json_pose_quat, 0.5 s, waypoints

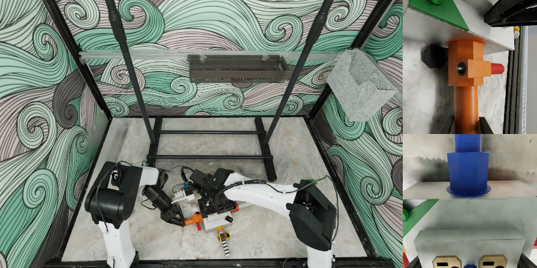R 202 9 60, 0 -2 -100, 25 -97 2, 76. L 173 139 26, -48 -64 -60, -67 -17 72, 22. Camera -52 74 844, 63 -1 -78, -1 -100 1
{"right": {"position": [0.202, 0.009, 0.060], "rotation": [0.011, 0.992, 0.127, -0.002], "gripper": 0.076}, "left": {"position": [0.173, 0.139, 0.026], "rotation": [0.447, 0.765, -0.462, -0.043], "gripper": 0.022}}

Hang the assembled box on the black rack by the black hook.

{"right": {"position": [0.203, 0.009, 0.060], "gripper": 0.035}, "left": {"position": [0.173, 0.139, 0.027], "rotation": [0.445, 0.765, -0.463, -0.044], "gripper": 0.032}}
